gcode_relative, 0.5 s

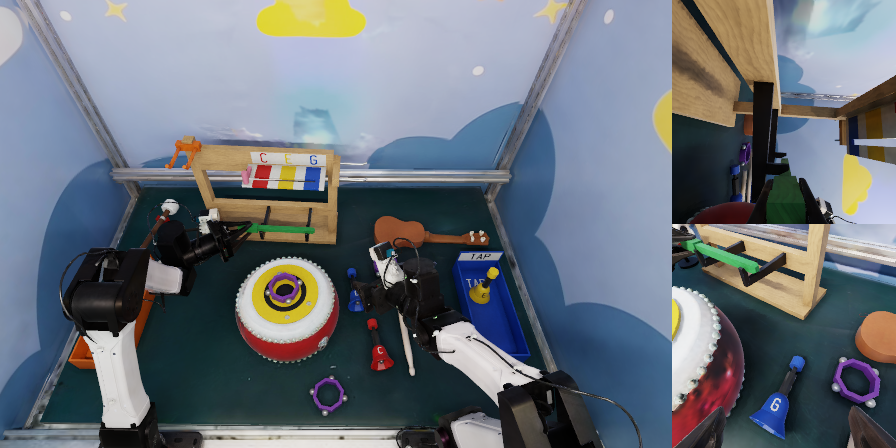R 332 -154 139, 72 49 -49, 54 -84 -4, 87. L 481 157 136, 57 -82 -4, 7 0 100, 18. Camera -130 -60 893, 64 -1 -77, 0 -100 1

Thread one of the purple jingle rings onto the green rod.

T1 G91 G1 X-22.4 Y59.4 Z22.2 A0.2 B-0.6 C13.1 S85.6
T2 G91 G1 X-15.6 Y19.0 Z35.4 A0.5 B0.5 C-0.9 S0.0
